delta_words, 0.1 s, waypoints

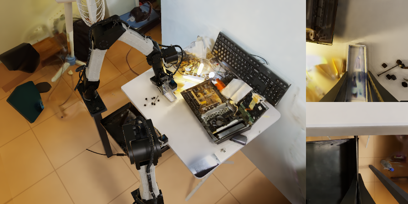R -4 1184 523, 37 90 25, 58 -1 -82, 3. L 58 1111 845, 27 91 -32, -82 5 -57, 44. Camera 1129, 0 82 57, 100 1 0

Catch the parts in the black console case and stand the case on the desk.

R right 6 away 14 tipaway 1 cw 1 tipright 1 close 3 L left 3 down 1 near 1 tipleft 1 close 16
